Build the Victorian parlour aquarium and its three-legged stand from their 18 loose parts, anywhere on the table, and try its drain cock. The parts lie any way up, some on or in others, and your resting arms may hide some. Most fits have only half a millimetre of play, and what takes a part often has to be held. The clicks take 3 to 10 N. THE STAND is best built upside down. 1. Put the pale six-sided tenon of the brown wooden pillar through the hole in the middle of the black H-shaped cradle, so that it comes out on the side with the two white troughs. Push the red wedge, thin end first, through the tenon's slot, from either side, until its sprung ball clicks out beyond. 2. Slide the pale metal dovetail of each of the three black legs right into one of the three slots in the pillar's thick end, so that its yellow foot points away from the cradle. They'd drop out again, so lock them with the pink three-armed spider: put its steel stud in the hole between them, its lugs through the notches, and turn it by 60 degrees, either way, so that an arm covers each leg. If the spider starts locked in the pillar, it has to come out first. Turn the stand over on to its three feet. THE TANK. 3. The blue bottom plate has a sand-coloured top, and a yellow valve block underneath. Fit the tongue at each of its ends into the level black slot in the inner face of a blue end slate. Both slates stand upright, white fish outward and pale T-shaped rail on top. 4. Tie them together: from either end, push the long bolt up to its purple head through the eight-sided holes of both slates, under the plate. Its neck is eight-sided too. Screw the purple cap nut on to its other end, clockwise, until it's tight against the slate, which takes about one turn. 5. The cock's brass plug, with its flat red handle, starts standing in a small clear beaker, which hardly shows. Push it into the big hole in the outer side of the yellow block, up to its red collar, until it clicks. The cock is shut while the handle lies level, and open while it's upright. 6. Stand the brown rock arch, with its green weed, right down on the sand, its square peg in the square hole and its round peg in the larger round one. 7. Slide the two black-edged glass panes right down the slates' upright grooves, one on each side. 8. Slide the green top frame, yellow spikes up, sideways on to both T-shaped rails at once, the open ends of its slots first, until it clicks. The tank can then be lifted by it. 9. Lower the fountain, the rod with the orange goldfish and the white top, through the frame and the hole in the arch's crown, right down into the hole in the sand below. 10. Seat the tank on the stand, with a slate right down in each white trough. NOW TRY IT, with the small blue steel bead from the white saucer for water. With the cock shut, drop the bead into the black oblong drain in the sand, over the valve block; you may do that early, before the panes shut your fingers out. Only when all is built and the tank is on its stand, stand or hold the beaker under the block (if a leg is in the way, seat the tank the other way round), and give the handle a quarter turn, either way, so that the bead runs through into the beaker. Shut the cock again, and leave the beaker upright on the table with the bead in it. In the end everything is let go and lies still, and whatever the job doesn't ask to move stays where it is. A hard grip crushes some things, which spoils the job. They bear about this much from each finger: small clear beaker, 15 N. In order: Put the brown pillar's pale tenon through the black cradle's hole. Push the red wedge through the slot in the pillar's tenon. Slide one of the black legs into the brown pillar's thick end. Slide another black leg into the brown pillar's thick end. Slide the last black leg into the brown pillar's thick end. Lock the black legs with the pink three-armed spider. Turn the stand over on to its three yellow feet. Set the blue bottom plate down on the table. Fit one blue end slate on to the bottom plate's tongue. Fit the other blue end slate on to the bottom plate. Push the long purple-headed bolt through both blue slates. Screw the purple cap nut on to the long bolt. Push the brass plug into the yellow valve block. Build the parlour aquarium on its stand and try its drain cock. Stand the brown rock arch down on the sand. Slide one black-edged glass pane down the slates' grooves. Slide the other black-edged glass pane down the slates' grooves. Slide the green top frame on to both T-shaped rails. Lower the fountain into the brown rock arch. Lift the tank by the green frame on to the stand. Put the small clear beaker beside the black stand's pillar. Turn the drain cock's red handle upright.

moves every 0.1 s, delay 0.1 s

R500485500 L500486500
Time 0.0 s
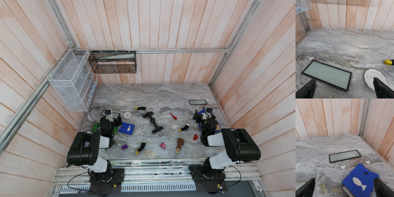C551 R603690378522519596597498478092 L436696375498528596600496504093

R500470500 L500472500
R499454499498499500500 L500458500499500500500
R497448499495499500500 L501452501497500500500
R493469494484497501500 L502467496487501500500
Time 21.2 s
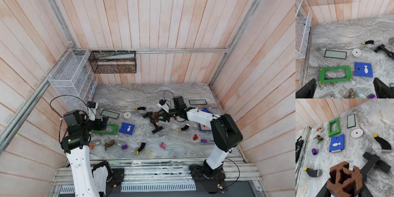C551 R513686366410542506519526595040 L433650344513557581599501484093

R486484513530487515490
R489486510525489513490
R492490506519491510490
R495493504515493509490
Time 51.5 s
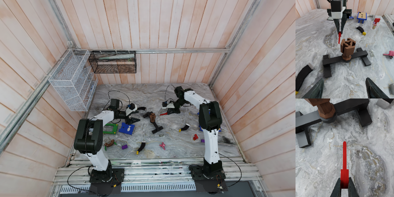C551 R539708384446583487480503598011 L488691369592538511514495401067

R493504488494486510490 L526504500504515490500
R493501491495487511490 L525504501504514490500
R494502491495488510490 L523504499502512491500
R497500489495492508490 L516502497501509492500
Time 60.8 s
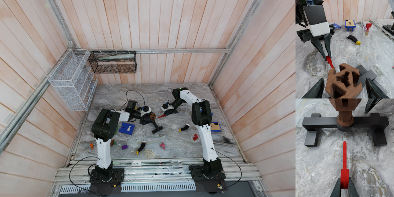C551 R534712382437571467453500588012 L511698369596526496496500400067

L500498501500500500460
L500498501500500499478
L500498501500500499487
L500498501501500499487
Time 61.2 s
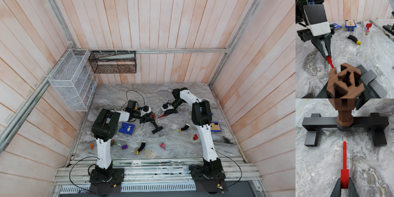C551 R534712382437571467453500588012 L511698369596527496496500400040

L500498501501500499487
hold
hold
hold
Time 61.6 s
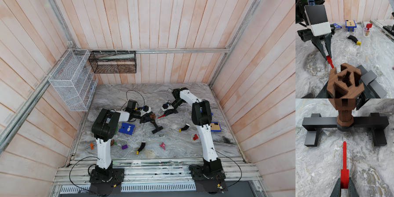C551 R534712382437571467453500588012 L511698369596526497497499400040

hold
R498503500
R497505500501500499490
R494505498
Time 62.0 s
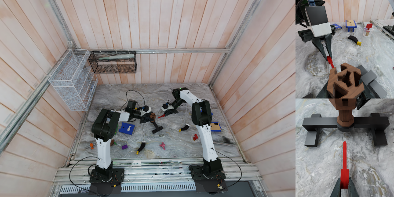C551 R534712382437571467453500588012 L511698370596526497497500400040

R491504497
R490501499
R491499501
R492499502
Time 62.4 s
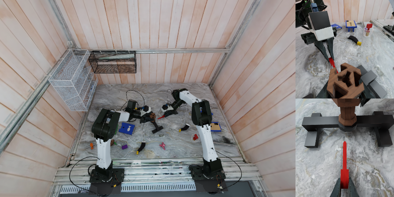C551 R533713381438571466453501588012 L511698370596526497497501400040

R495500502
R496501502
R496501501
R496501501
R496500501
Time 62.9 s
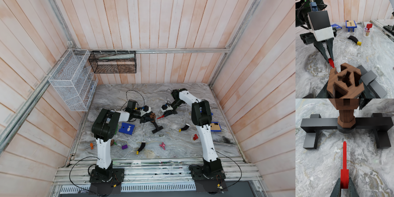C551 R533713381438571467453500588012 L511698370596526497497501400040

R496500501
R496500501
R496500501
R496499502
R496499502
R496499501
R497499501
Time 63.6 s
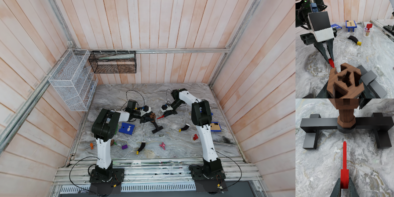C551 R533713381437571467454500589012 L512698370597526497496501400040

R497499501
R497500501
R497500501
R497501501
R497501501
R497501501
R497501501
R497501501
R497500501
R499500501
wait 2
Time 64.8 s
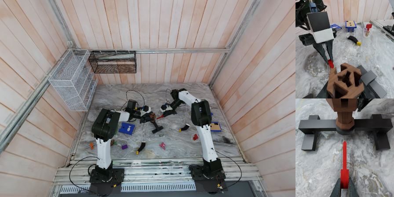C551 R532713381438571467453500588012 L512698370597526497496501400040

hold
R498501500 L500502500
R495502499499500499490 L500503500
R493502497 L500503500
R492502496498499498490 L500503500
R492503496498499498490 L500503500
R492504497498499497490 L500503500
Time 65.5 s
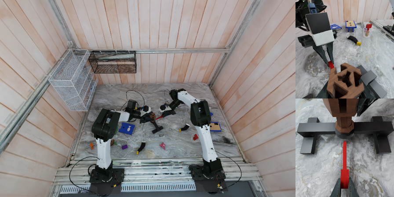C551 R530713380438571467453500588012 L511698369597526497496501400040

R496505497498500497490 L500503500
R499506498498500497490 L500503500
R500506498 L500502501
R500506498 L500502501
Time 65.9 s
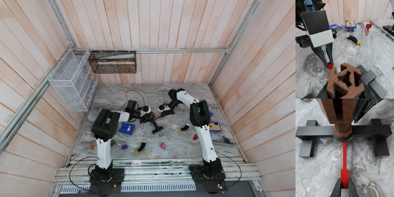C551 R528713380439572467453501588012 L511698369597526497496501400040

R500506498 L500502501
R500506498 L500502501
R500506498 L500502501
R500506498
R500507498
R500507498
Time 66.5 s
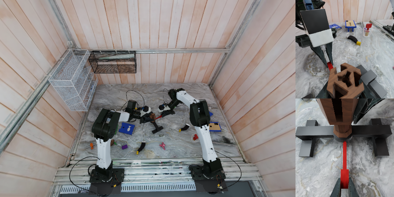C551 R528712380440572467453501588012 L511698369597526496496500400040

R500507498
R500507498
R500507498
R502508498
R504509499
R504509499
R504509499
R504509499
R504509499
R504508498
R503507498
R503507498
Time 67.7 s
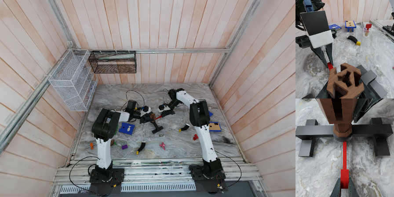C551 R528713380440573466453502588012 L511698369597525496496500400040

R503507499
R504507499
R504507499
R504507499
R503507499
R503507498
R502506498
R502505498
R502505499
R503505499
R503505499
R502504499
R502505498
R502505498
R502505498
R502505498
R502505499
R502505499
R502504498
R502504498
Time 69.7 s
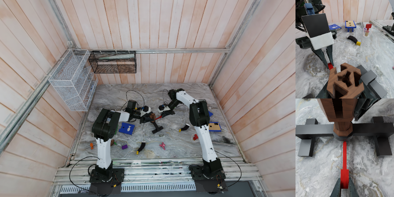C551 R528714380440572466453503588012 L511698369597525496496500400040

R502503499
R502503499
R501503499
R502503499
R501503499
R501503499
R502503499
R502503499
R502503499
R501503499
R501503499
R501503499
R501503499
R502503499
R501502499
R501502499
R501502499
R501502499
R501502499
R501502499
R501502499
R501502499
R499501498
R497500497
R494499497
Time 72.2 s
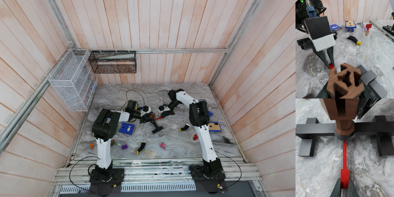C551 R528715379440572465452503588012 L511698369597525496496500400040

R492497498
R493495500
R493495501
R494494502503500501490
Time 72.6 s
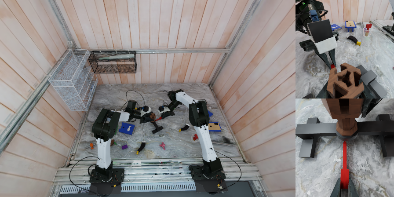C551 R528716378441572464452505588012 L511698369597525496496500400040

R495493503503501501490
R496493503503501501490
R496492503503501501490
R496492503503501501490
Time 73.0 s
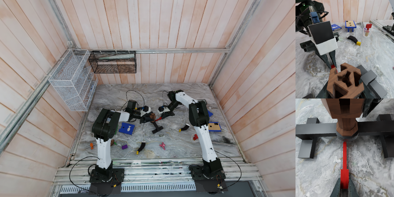C551 R528716378441572464452505588012 L511698369597525496496500400040

R496492503503500500490
R496492503503500500490
R496492503503500500490
R496492503503500500490
R496492503503500500490
R496492503503500500490
R496492503503500500490
R497493503503500500490
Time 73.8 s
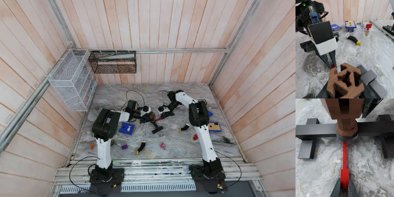C551 R528716378441572464452505588012 L511698369597525496496500400040

R497493503503500500490
R499493504503500501490
R500493505503501501490
R500493505503501501490
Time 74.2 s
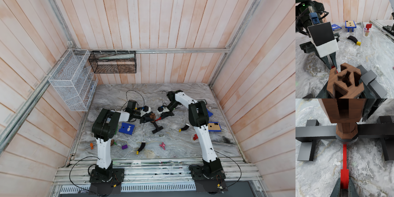C551 R527716377441572463452505588012 L511698369597525496496500400040

R500493504503500501490
R500493504504500501490
R500493504504500501490
R500493504504500501490
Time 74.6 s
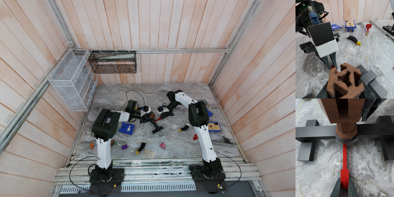C551 R527716378441572464452505588012 L511698369597525496496500400040

R501493503
R501493503
R501493502
R501493502
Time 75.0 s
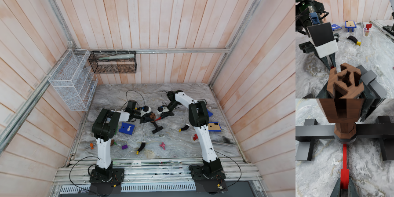C551 R527716378441573465452504588012 L511698369597525496496500400040

R501493502
R501493502
R501493502
R501493502
R501493502
R501493501
R501494501
R501496501
hold
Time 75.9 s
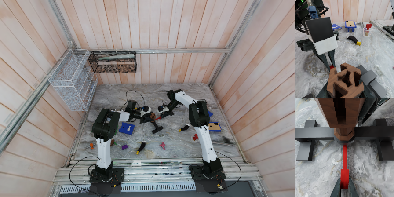C551 R527714379441573466452502588012 L511698369597525496496500400040

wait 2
R500501499
R497501497
R496500497
R494500496
R493499496
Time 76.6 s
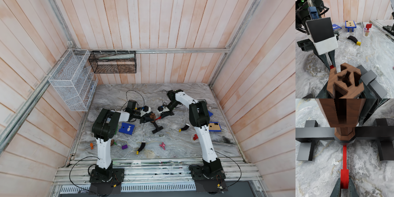C551 R527714378441573466452502588012 L511698369597525496496500400040

R492498496
R491498496
R492499496
R492499496
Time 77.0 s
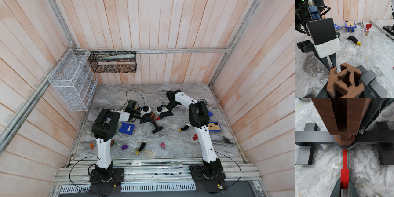C551 R525714377441573466452502588012 L511698369597525496496500400040

R492499496
R493499497
R495499498
R496499498
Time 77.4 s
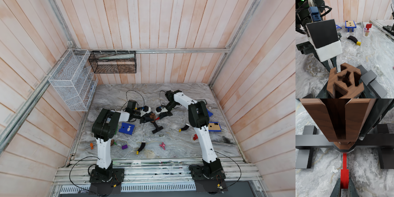C551 R523714377441573466452502588012 L511698369597525496496500400040

R496499498
R496499498
R496499498
R496499498
R496499498
R496499498
R496499498
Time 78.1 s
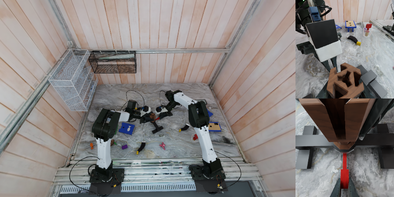C551 R524714377441573466453502588012 L511698369597525496496500400040

R496499498
R496499498
R496499498
R493499497
R490500495
R487500494
R485500493
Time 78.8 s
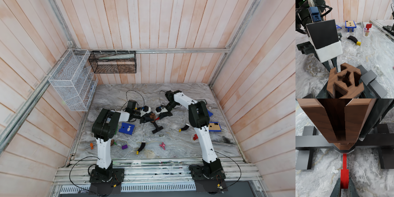C551 R523714376441574467453502588012 L511698369597525496496500400040

R489499495
R493500496
R492500496
R491500495
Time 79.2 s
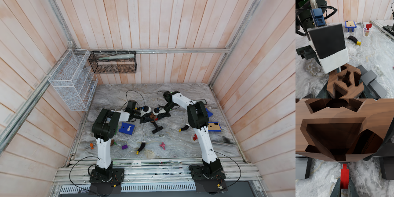C551 R520714375441574467453502588012 L511698369597525496496500400040

R491500495
R491500496
R491500496
R491500496
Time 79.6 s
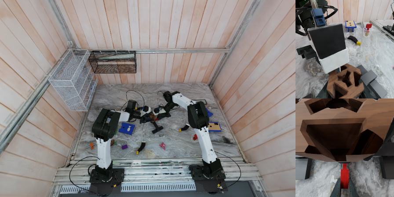C551 R520714375441574467453502588012 L511698369597525496496500400040

R491500496
R491500496
R491500496
R492500496
R492500497
R493500497
R494500497
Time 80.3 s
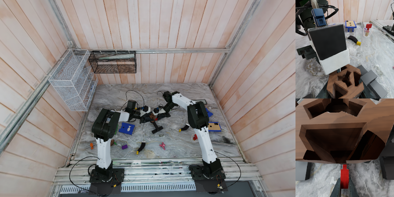C551 R519714375441574467454502589012 L511698370597525496496500400040

R494500497
R494500497
R494500497
R494500497
R494500497
R494500497
R495500497
R495500497
R495500497
R495500497
R492500496499499504490
R489501495498499505490
R489501495498499505490
R490501495498499505490
R490501495498499505490 L502500499
R490501495498499505490 L502500499
R490500495498499505490 L502500499
R490501495498499505490 L502500499
R490500495498499505490 L502500499
R490500495498499505490 L502499499
R490501495498499505490 L502500499
R491501495498499505490 L502499499
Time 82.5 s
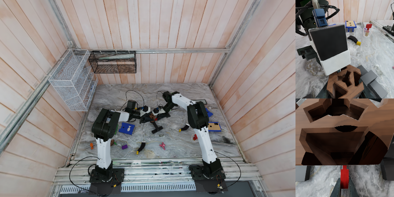C551 R519714375441574467454502589012 L511698370597525496496500400040

R491500495498499505490 L502500499
R491500495498499505490 L502500499
R491500495498499505490 L502500499
R491500495498499504490 L502500499
R494500497499500502490 L499500499500500499490
R497500498499501500490 L497501499499499499490
R497500498 L497501499
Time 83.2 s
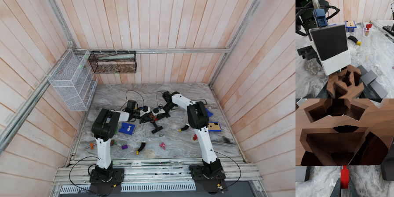C551 R518714374441574468454502589012 L510698369597525497497500400040

R501501500500501498490
R505501502500502496490
R506501502500502496490
R506501502500502496490
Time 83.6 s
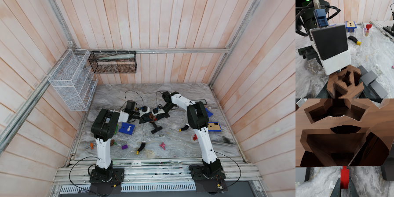C551 R518714374441574468454502589011 L510698369597524497497500400040

R506501502500502497490
R506501502500502497490
R506501502500502497490
R506501502500502497490
R506501502500502497490
R506501502500502497490
R506501502500502497490
R506501502500502497490
R506501502500502497490
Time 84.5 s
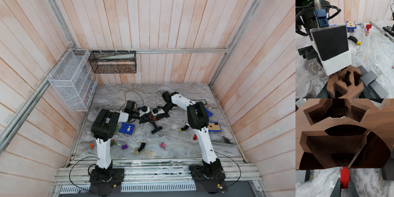C551 R518714374441574468454502589011 L510698369597524497497500400040

R505501502500502497490
R505501502
R505501502
R504501501499500500490 L502500500
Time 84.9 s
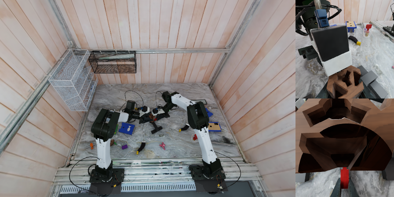C551 R518714374442575469454502589011 L510698369597524497497500400040

R503500501499499502490 L503500500500501501490
R503500500 L503500500
R503500500 L503500500
R503500500 L503500500
R503500500 L502500500
R503500500 L503500500
R503500500 L502500500
R502500500 L502500500
R502500500 L502500500
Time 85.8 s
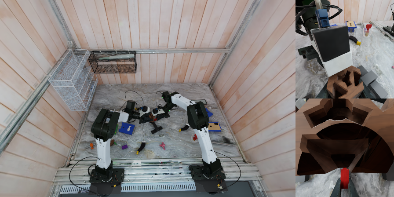C551 R518714374442575469454501589011 L510698369597525497497500400040

R502500500 L502500500
R502500500 L502500500
hold
hold
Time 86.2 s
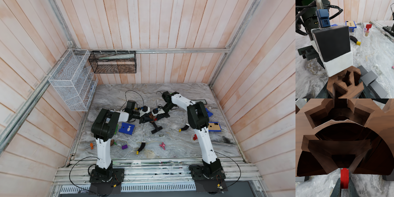C551 R518714374442575469453501589011 L510698369597525497497499400040

hold
hold
hold
R499500500499500501526
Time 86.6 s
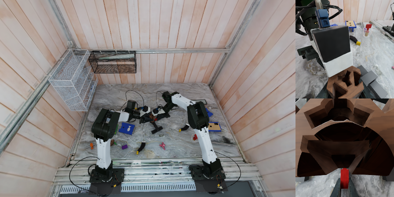C551 R518714374442575468453501588012 L511698369597525496497499400040

R499500500499500501526
R499501500499500500521
R502506502
R503510503503500496500
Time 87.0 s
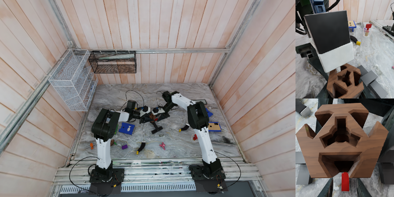C551 R517712373439571466454503589036 L511698369597525496496500400040

R504511504503500496500
R505512505503500496500
R505512505503500496500
R505512505504500495500
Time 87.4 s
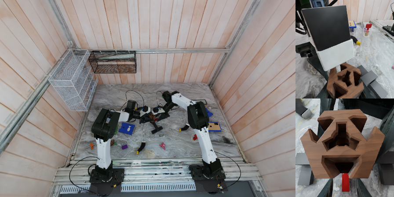C551 R517711373438570465454503589037 L511698369597525497496500400040

R505513504504500495500
R505513505504500495500
R505513505504500495500
R505513505504500495500
R505513505504500495500
R506513505504500495500
R506512505503500495500
R506512503503500495500
R505511502502500495500
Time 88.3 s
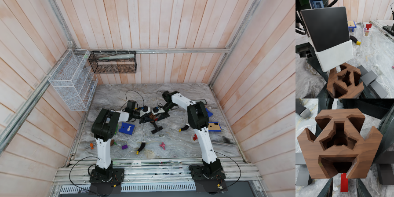C551 R517711373438571466454502589037 L511698369597525496496500400040

R505511502502500495500
R506511502502500495500
R506511502502500495500
R506511502502500495500
R506511502502500495500
R506511502502500495500
R505510502502500496500
R503507501501500497500
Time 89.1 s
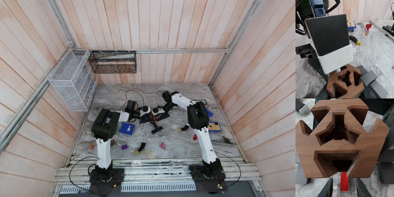C551 R518713374440573467453501588037 L511698369597525496496500400040

R502504501
R501503500
R501502500
R500502500
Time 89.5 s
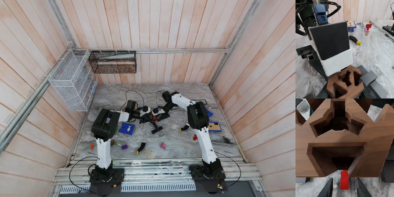C551 R518714374441574468453501588037 L511698369597525496496500400040

R500502500
R500502500
R500502500
R500502500
R500502500
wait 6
R506497503
R511495506500500502500
R513494507499500505500
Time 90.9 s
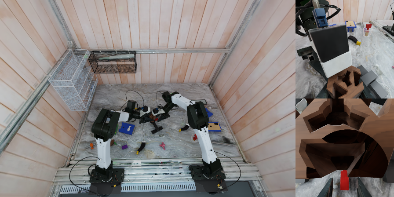C551 R518714374441574467454502589037 L511698369597525496496500400040

R515493509498501508500
R512492507498502511500
R507491505497501514500
R503490502497502517489
